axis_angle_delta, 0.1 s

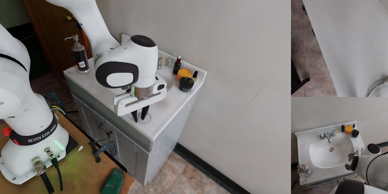R 267 -220 17, -1 -1 -100, 92 -39 -1, 24. Camera -39 -440 534, 58 38 -72, 59 -80 6

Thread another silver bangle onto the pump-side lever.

position: 0.0 0.2 -0.5; rotation: -0.10 -0.61 0.79 1.1; gripper: 2.4
